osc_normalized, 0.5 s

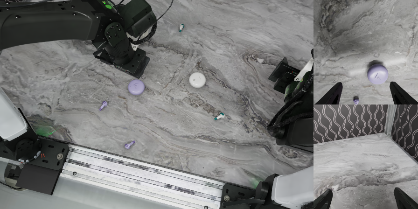R 368 -349 95, 93 -18 -31, -21 -97 -8, 90. L 273 105 77, 19 -4 -98, -24 -97 -1, 71. Camera -97 -71 723, 39 10 -91, 24 -97 -1

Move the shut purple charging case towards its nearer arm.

[0.000, 0.000, 0.000, 0.000, 0.000, 0.000, -1.00, -0.064, -0.082, -0.017, 0.029, 0.147, 0.018, -0.56]
